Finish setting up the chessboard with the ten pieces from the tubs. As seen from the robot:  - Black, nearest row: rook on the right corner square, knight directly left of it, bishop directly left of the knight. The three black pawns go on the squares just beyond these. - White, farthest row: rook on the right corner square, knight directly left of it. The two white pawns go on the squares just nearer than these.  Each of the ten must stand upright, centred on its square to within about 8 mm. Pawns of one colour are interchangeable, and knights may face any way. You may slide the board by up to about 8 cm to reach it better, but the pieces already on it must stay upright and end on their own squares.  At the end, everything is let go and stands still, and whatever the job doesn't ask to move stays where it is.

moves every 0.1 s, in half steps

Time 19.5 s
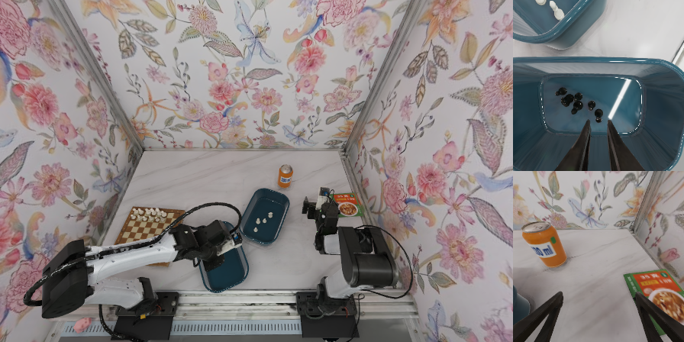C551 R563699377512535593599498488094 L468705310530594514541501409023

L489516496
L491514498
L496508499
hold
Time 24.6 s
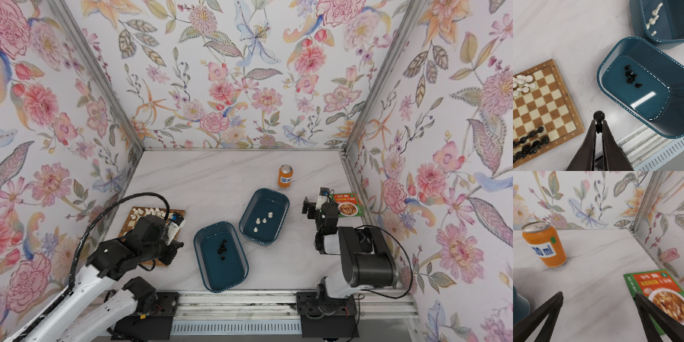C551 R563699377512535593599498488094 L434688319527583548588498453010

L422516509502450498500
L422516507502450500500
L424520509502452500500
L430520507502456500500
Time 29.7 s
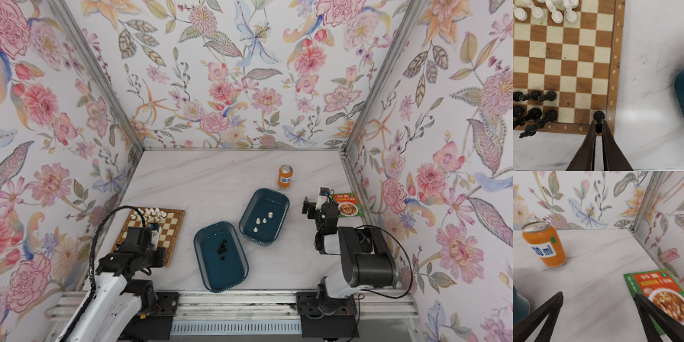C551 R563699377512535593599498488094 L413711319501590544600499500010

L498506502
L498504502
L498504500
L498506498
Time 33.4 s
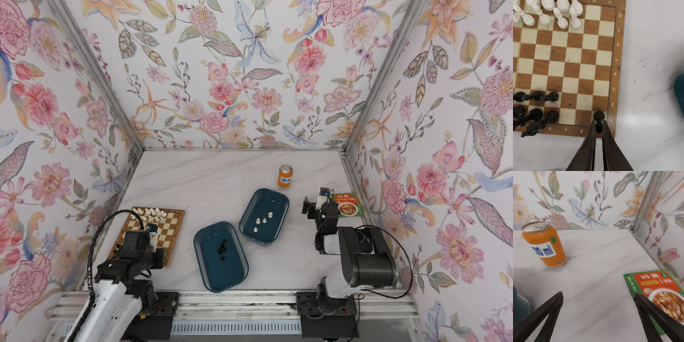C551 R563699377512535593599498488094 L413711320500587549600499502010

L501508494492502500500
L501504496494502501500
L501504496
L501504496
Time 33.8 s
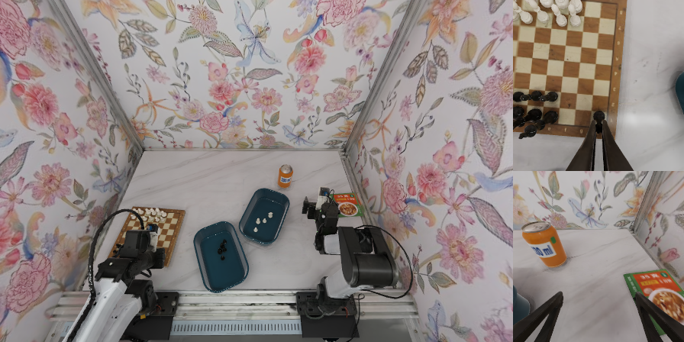C551 R563699377512535593599498488094 L413711320500588548600499502010

L501504494
L501504494
L501502494
L501504494
L501504494
L501504494
L501504494
L501504494
L500494500502502500500
L501484506510500500500
L503480505512502499500
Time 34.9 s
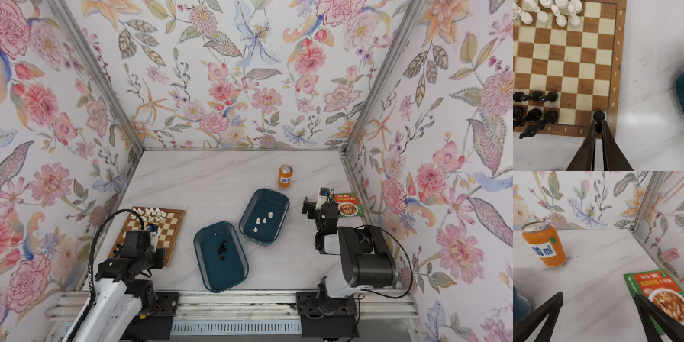C551 R563699377512535593599498488094 L413711320500588548600499501010

L506476507514504499500
L503482505510504500500
L503488505506502499500
L502496502500502500500
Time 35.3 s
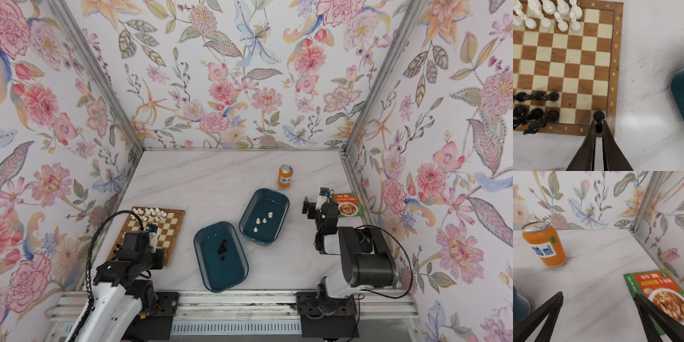C551 R563699377512535593599498488094 L413710320501586550600499501010

L502500500496502501500
L502502500
L502502500494502499500
L500502500494500499500
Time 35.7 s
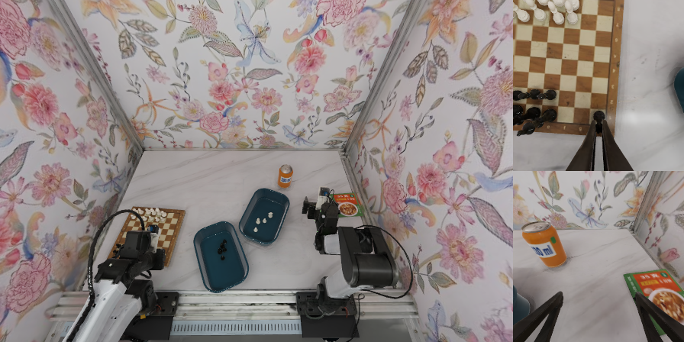C551 R563699377512535593599498488094 L413711319501588547600499500010

hold
hold
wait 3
L501490504508502498500
L500480510514500499500
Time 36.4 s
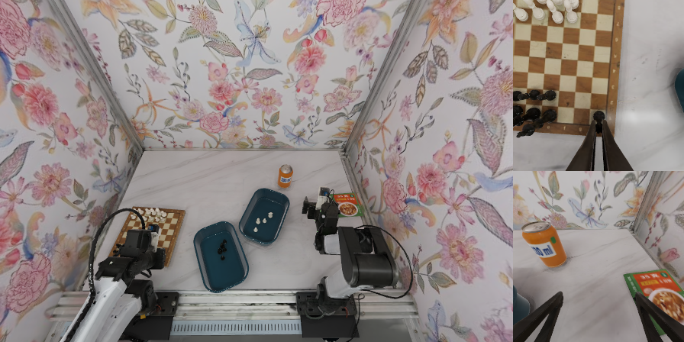C551 R563699377512535593599498488094 L413711319501589546600499500010

L498478511516498500500
L497478513516498500500
L496484509510498500500
L495490507506498499500
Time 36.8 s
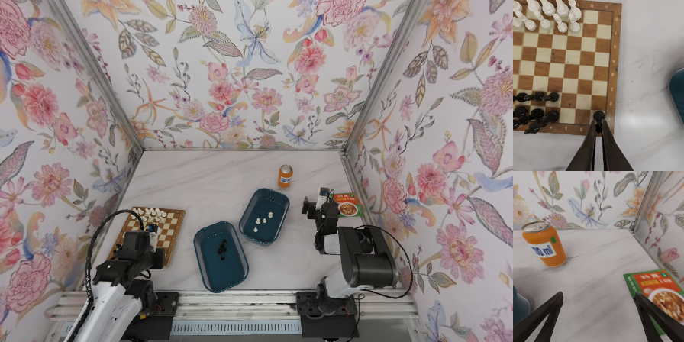C551 R563699377512535593599498488094 L413709320501586550600499501010

L497498503500498500500
L498502500496500501500
L500504500
L500504500496500499500
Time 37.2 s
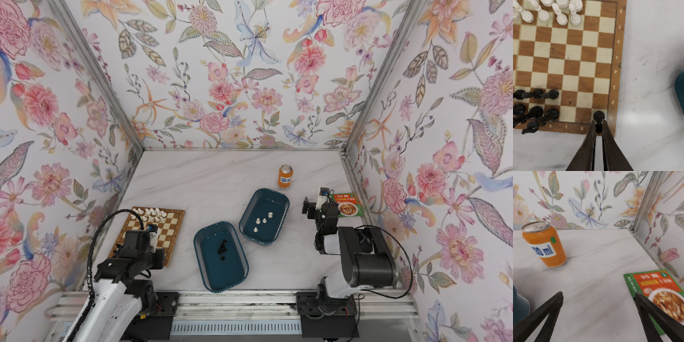C551 R563699377512535593599498488094 L413711319500588547600499502010

L500502500496500499500
hold
hold
hold
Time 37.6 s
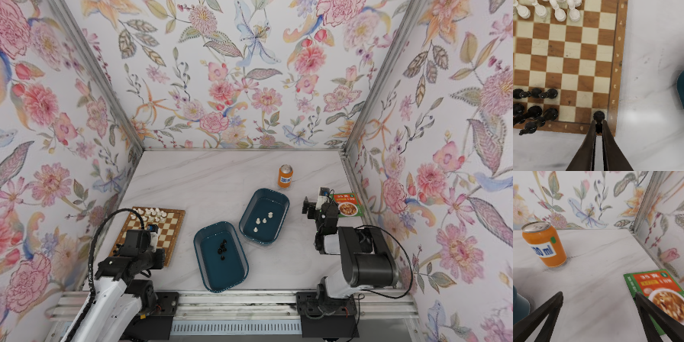C551 R563699377512535593599498488094 L413711319500589545600499502010

hold
hold
L500496502492502502500
L500496502482504502500
L502496502472506502500
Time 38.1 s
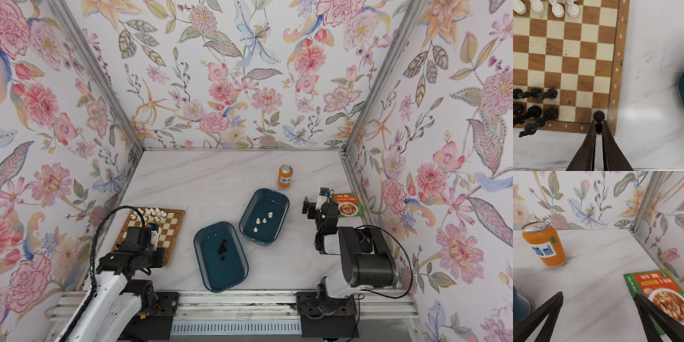C551 R563699377512535593599498488094 L413711319500592539600499501010

L502498502467508501500
L504498499472508502500
L504500499476508501500
L503500495486506501500
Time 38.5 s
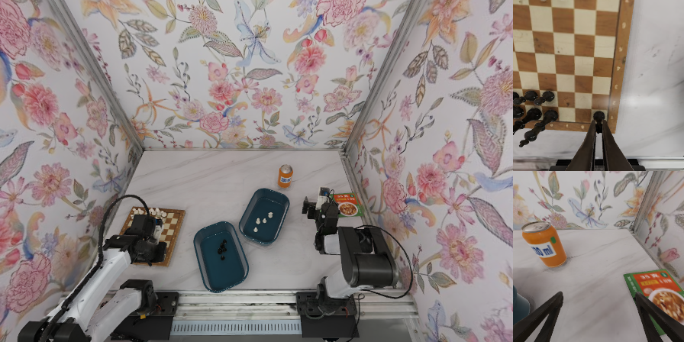C551 R563699377512535593599498488094 L413712319500597524600501499010

L503502495492504500500
L505500493
L505500493
L505500493
L503500493
L503500493
L503500493
L503500493
L503500493
L503500493
L505500493
L503500493
L503500495
L503500495
L503500495
L503500495
L501500496
L501500496
L503500495
L503500495
L503500493
L503500493
L503500493
L503500495
L501500496
L501500496
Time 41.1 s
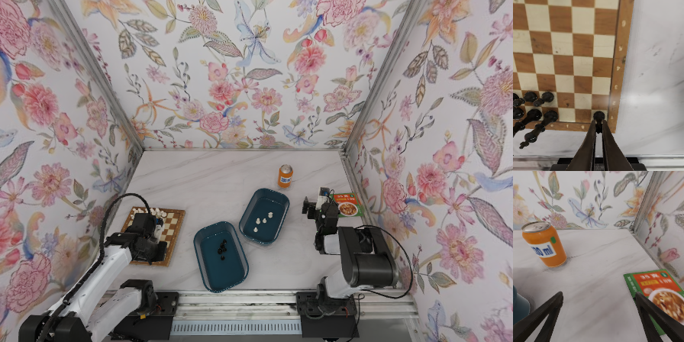C551 R563699377512535593599498488094 L413712319500597523600501498010

L503500495498502500514
L503500495498502500513
L501500496500502500508
hold
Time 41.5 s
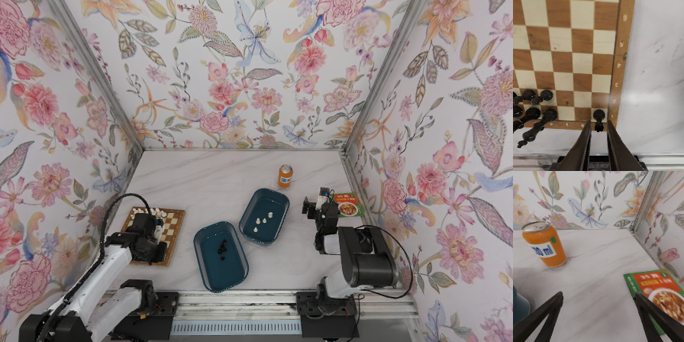C551 R563699377512535593599498488094 L413712319500598521600501498022

hold
hold
L504484507512500499500
L503472514522500499500
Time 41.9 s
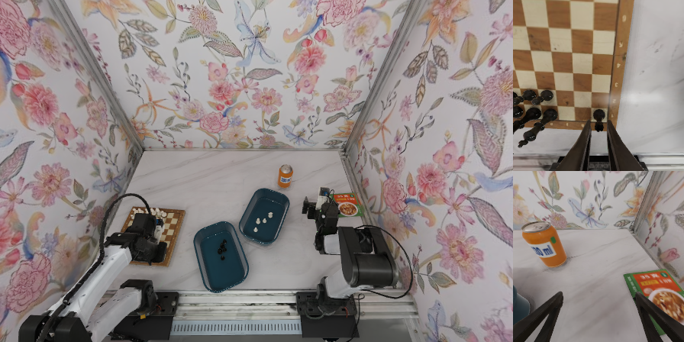C551 R563699377512535593599498488094 L413711319500597524600501498022

L502460518530500497500
L502458520533500499500
L504458518530500497500
L506458517526500498500
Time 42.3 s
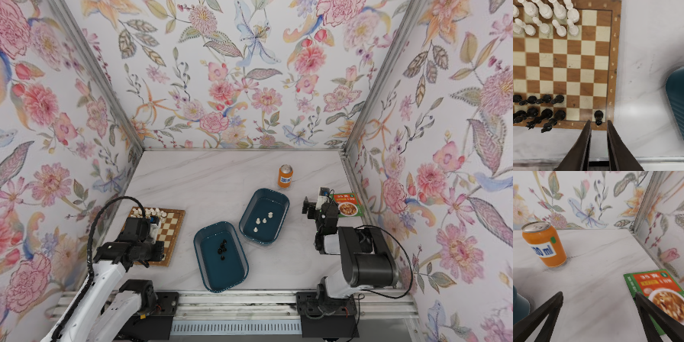C551 R563699377512535593599498488094 L413704322501591541600500497022

L530458514518512496507
L556456514509522496507
L578456517505528495500
L584458520503528495500
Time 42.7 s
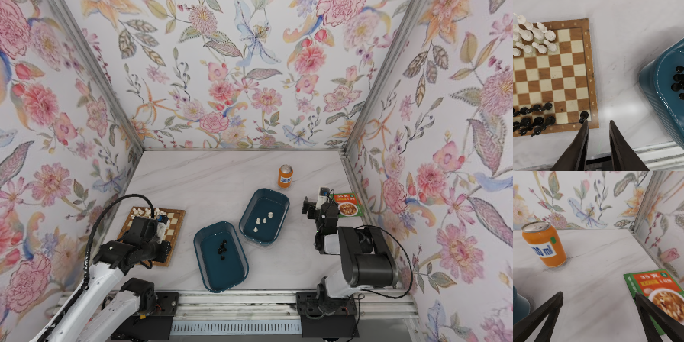C551 R563699377512535593599498488094 L423700321510590542598498480028

L570468519503520495500
L570470519503514497500
L575468524507512494500
L584466526507514494500
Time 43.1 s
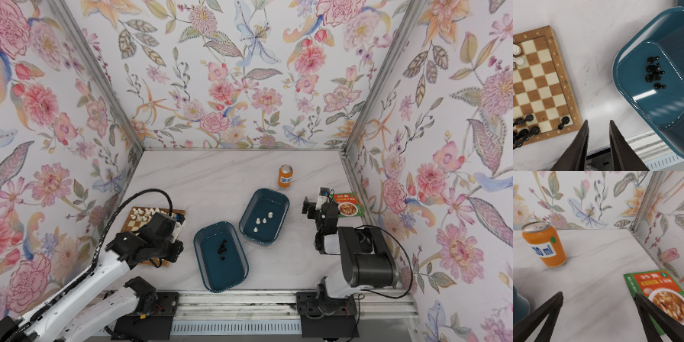C551 R563699377512535593599498488094 L434698319516592535593497465028

L587466532508510492500
L589466533508506492500
L589466533510506492500
L593470532510506492495
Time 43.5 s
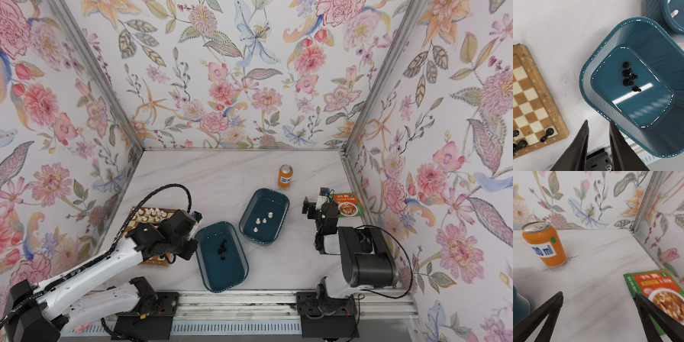C551 R563699377512535593599498488094 L447697320519593530589496455028

L595474532510510492495
L595474532512512489494
L595486530512512489500
L588496527512510489500
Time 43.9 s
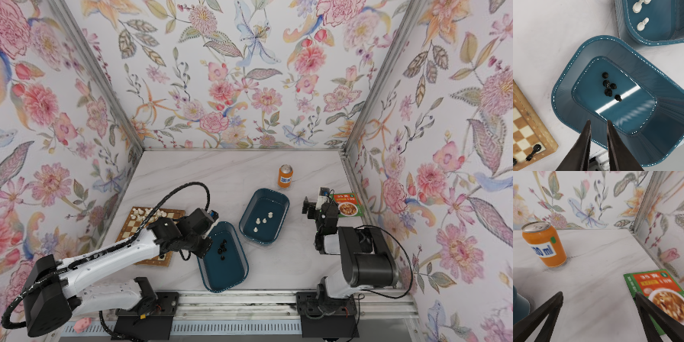C551 R563699377512535593599498488094 L459697321522593528584496446022

L579502525510510490500
L561496527510504490500
L547498526510500490500
L536502523510500492500
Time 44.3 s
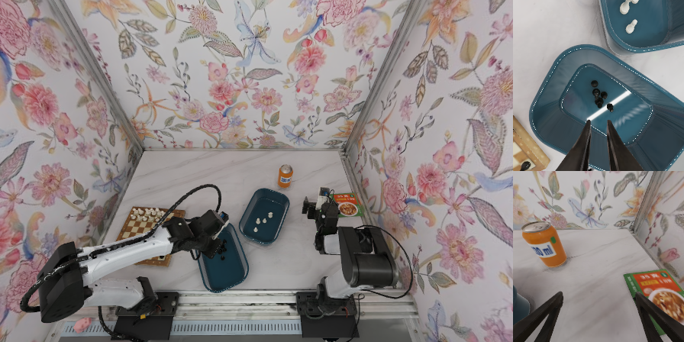C551 R563699377512535593599498488094 L466701322524593527582496443022

L531508518509500494500
L524512515507498494500
L517514513505498497500
L512510510505498497500
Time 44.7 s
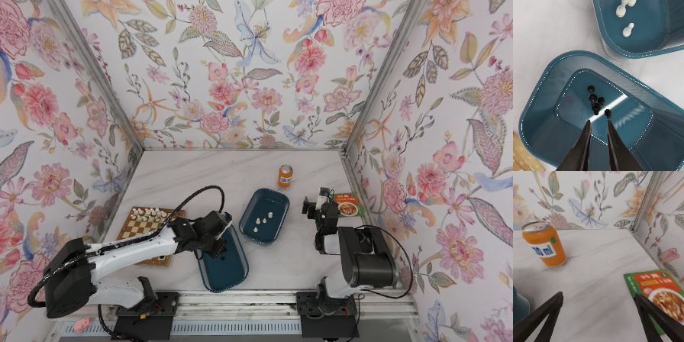C551 R563699377512535593599498488094 L468703323525593527581495442022

L510510508504498499500
L508512508502498502500
L506516507500496502500
L506516507500496502500
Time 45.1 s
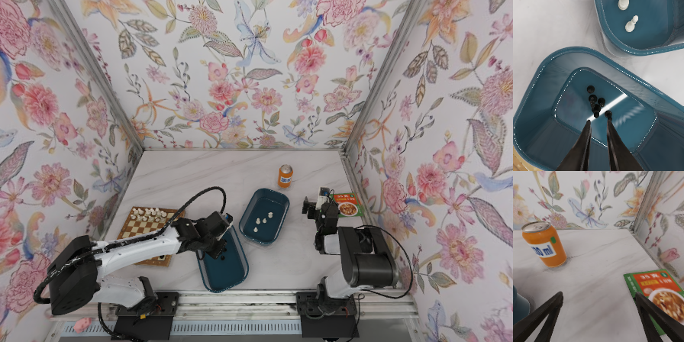C551 R563699377512535593599498488094 L468705323523594526581496442022

L506508507
L506502507
L506500507
L506500507
L506500507
L506500507
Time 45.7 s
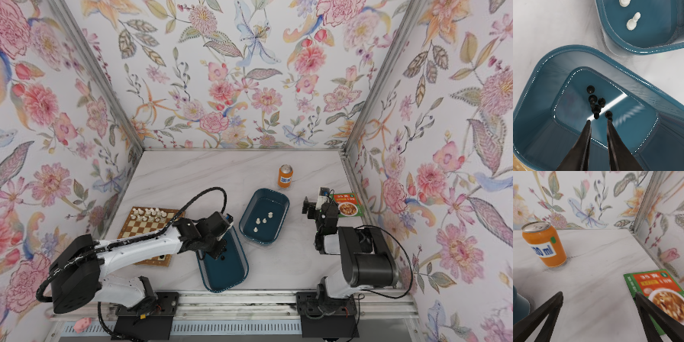C551 R563699377512535593599498488094 L468706323522594526581496442022

L506500507
L506500507
L503500505
hold
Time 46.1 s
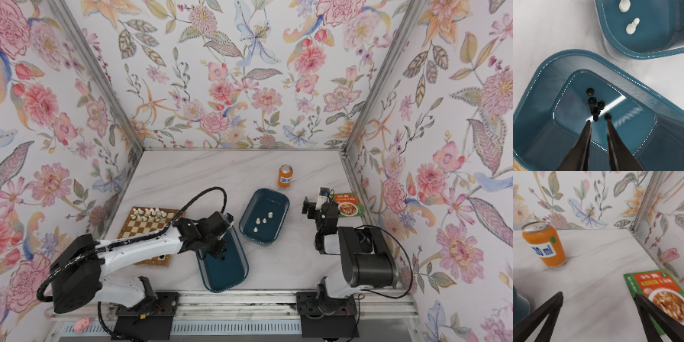C551 R563699377512535593599498488094 L469706323523594527582496443022

hold
hold
L496514499499500506500
L493524497496500509500
L493530495494500512500
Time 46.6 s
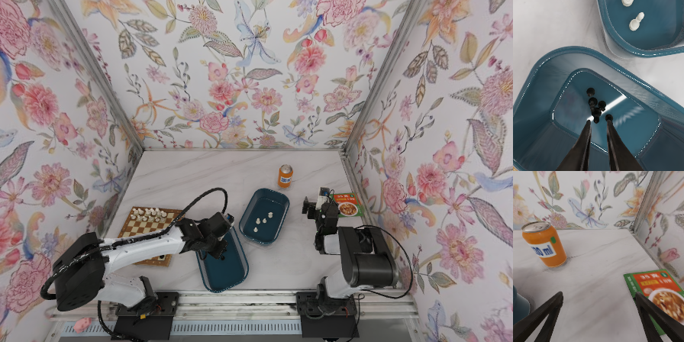C551 R563699377512535593599498488094 L469707323521594526582497443022

L493524497496500509500
L493518497495500507500
L493516497497500505500
L493518497495500505500
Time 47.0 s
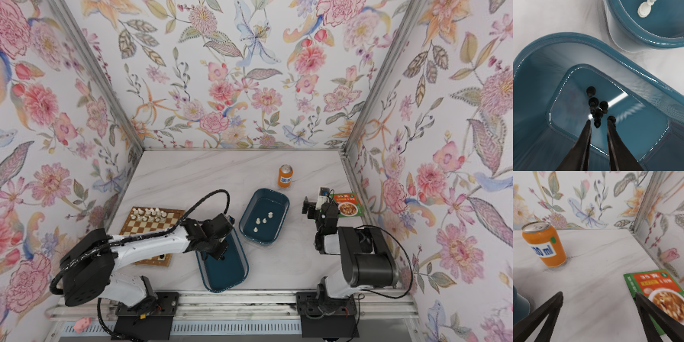C551 R563699377512535593599498488094 L468711323517596524582499443022

L493518497495500507500
L493520495495500507500
L495512497497500505500
L496506499
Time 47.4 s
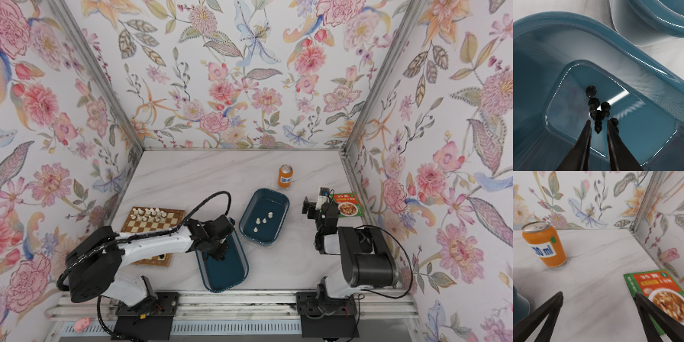C551 R563699377512535593599498488094 L467714322514597522582501443022

L496502499
L496502499
L496502499
L496502499
L496502499
L496502499
L496502499
L496502499
L496502499
hold
L496500499
hold
L498500498
L498500498
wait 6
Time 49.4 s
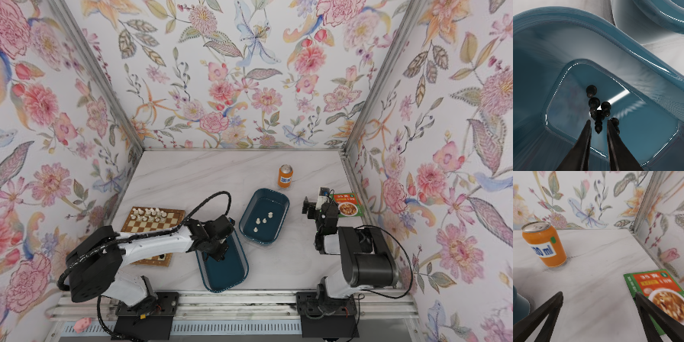C551 R563699377512535593599498488094 L467714322514597521582501443022

hold
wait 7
L500500500500500500495
L500500500500500500495
L500500500500500500494
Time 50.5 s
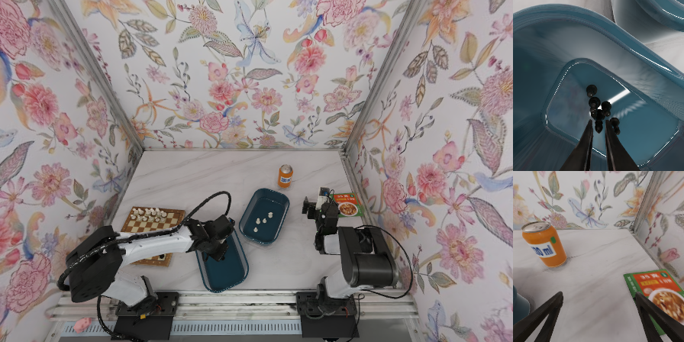C551 R563699377512535593599498488094 L467714322514597521582501443017

L500500500500500500494
L500500500500500500494
L500500500500500500495
L500500500500500500495
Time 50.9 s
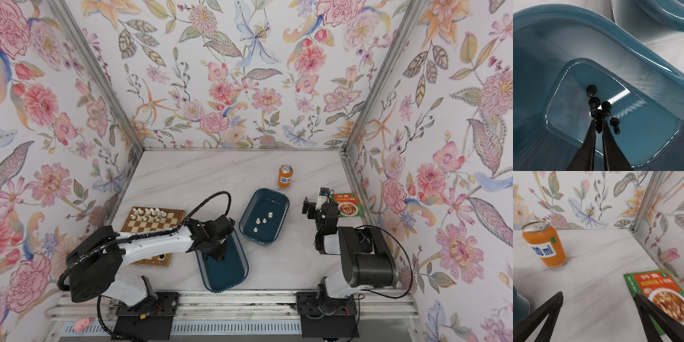C551 R563699377512535593599498488094 L467714322514597521582501443010

L500500500500500500495
L500500500500500500495
L500500500500500500495
L502484500503500495507
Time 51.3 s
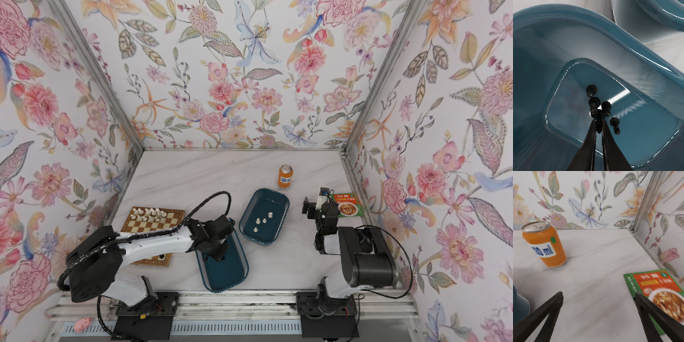C551 R563699377512535593599498488094 L467714322514597521582501443009

L502470502506500490500
L502456502511500485500
L505444503514500480500
L504444501514500480500
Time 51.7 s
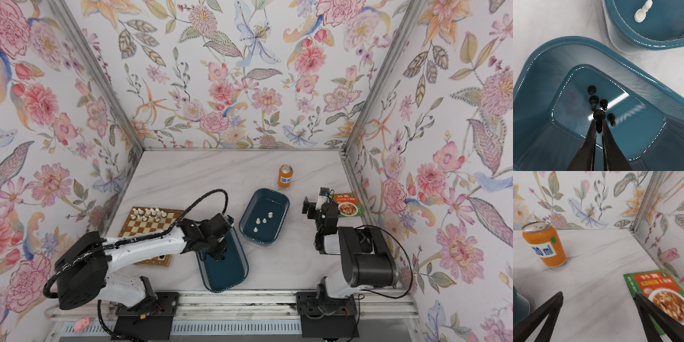C551 R563699377512535593599498488094 L468708323520594526582498443009

L504450501513500483500
L502454502509500486500
L503452503509500486500
L497436505506496488500
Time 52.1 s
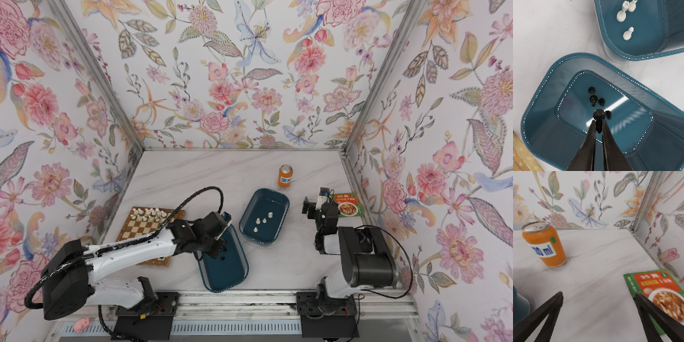C551 R563699377512535593599498488094 L468702323525592530582496443009

L495416507504492491500
L471402509502478489500
L444400508501466487500
L414430499497454488500
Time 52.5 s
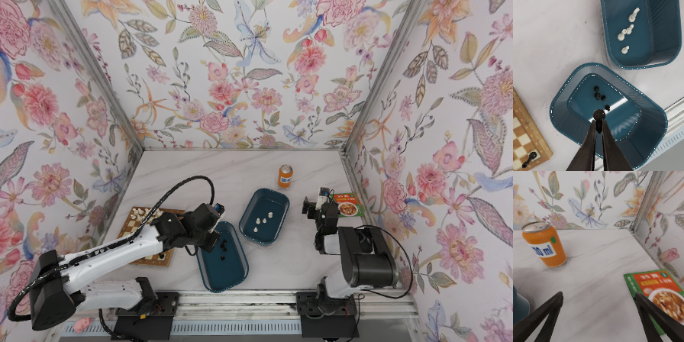C551 R563699377512535593599498488094 L466690325527590533585493448009

L402456493496452491500
L428478491496462493500
L428498491497462495500
L426510490495458495500
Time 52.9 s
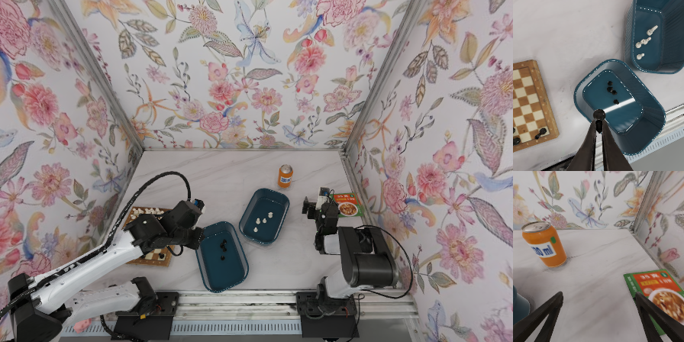C551 R563699377512535593599498488094 L453684325523589539595489469009

L414516493496450493500
L415514495500448492500
L419516496500448492500
L423516497500448492500
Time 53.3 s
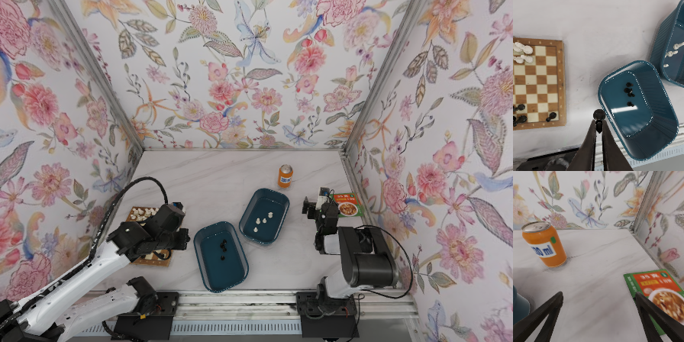C551 R563699377512535593599498488094 L440686325515589543599486495009

L428518498500448492500
L430518497502448491500
L434516496502448491500
L436516496503448493500
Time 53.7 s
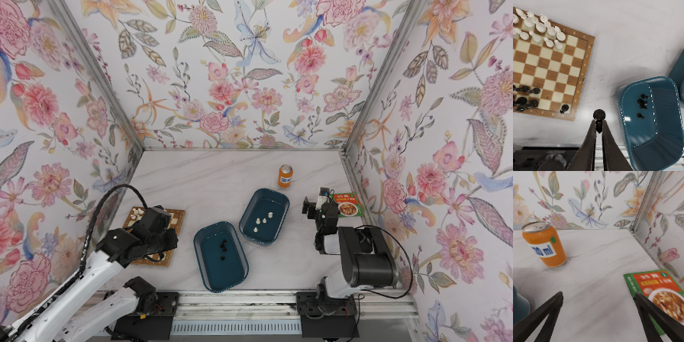C551 R563699377512535593599498488094 L428688326506588546596482521009

L438514498505448493500
L438518498505448493500
L436516498505446495500
L438516498505448495500
